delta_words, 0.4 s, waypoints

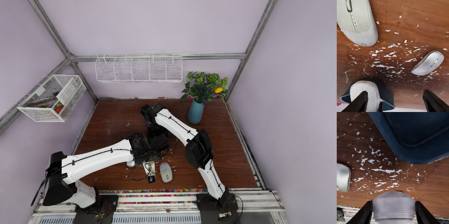R -61 676 343, -2 100 -7, 99 3 16, 58. L -103 659 231, -5 97 24, -97 1 -23, 79. Camera 798, 0 78 63, 100 0 0

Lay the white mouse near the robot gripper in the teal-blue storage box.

R right 9 up 8 away 52 tipaway 7 ccw 30 tipright 2 close 22 L left 71 down 19 away 40 tipnear 5 ccw 25 tipright 3 open 1
